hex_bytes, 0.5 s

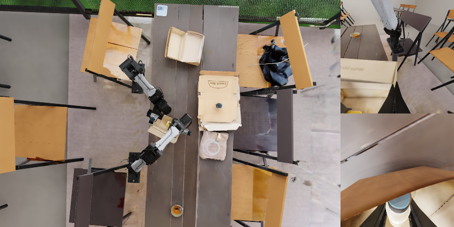R 27 1950 -23, -16 99 3, -43 -4 -90, 37. L -119 1846 -16, -37 40 -84, -91 0 41, 1. Camera 1987, 0 100 3, 100 0 0

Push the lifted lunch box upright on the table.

8047FD8147F57FF802BA48088087FD800800800FFF
